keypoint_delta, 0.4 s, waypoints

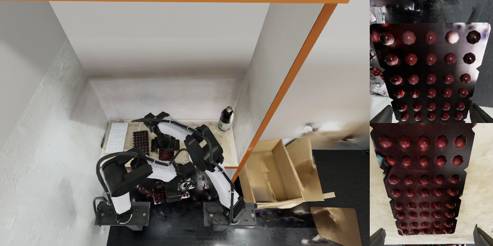R -86 908 449, 5 100 -5, 100 -4 4, 91. L -56 989 275, -5 100 -3, 20 -2 -98, 77. Camera 1310, 0 82 57, 100 -1 0

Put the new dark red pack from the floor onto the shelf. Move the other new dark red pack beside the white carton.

R546448510486497508495506509 L501469502506502517509499495
